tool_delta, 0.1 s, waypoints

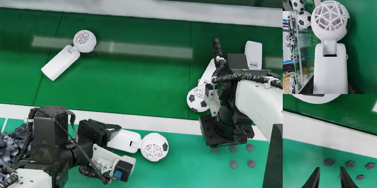R 179 679 280, 0 100 0, 99 0 17, 34. L -62 662 286, 62 58 52, -24 78 -58, 44. Camera 709, 0 85 52, 100 0 0

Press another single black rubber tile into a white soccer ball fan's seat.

R496499500500499501501 L500500500500500500456
